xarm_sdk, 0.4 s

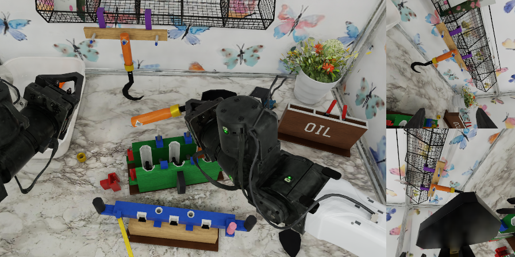R 351 -39 290, 87 38 -29, -15 -35 -92, 12. L 360 176 316, 93 -25 -25, 12 -46 88, 59. Camera 1 -4 698, 59 -7 -80, -3 -100 6
right.set_servo_cartesian([351.1, -39.4, 290.1, -107.7, -14.5, -61.7])
right.set_gripper_position(108)
left.set_servo_cartesian([359.8, 176.0, 315.8, 106.1, -23.7, 68.5])
left.set_gripper_position(521)

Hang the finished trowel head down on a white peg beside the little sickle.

right.set_servo_cartesian([351.6, -39.8, 299.6, -102.3, 0.3, -63.8])
right.set_gripper_position(0)
left.set_servo_cartesian([337.2, 128.0, 309.5, 104.1, -8.9, 74.4])
left.set_gripper_position(530)
